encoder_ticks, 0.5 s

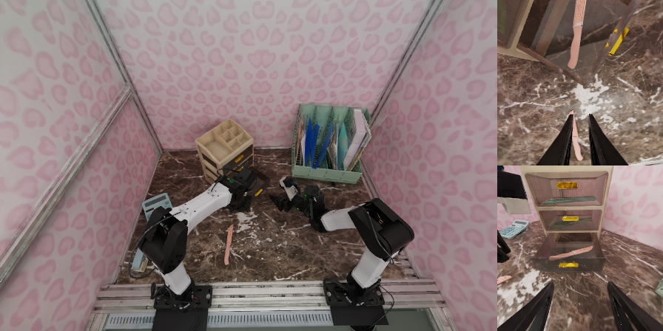R joints 26 101 35 49 -20 -6, 374 -60 110, 66 70 -28, 73 -69 -1, 75. L joints -36 98 75 -52 -7 -19, 309 104 110, 28 -5 -96, -27 -96 -3, 24. Camera -119 63 884, 64 0 -77, -1 -100 -1
2346,3198,2441,2608,1819,1983,75,1639,3160,2899,1458,1965,1828,24

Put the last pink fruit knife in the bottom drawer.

2346,3198,2441,2608,1819,1983,76,1579,2997,2697,1500,1935,1715,23
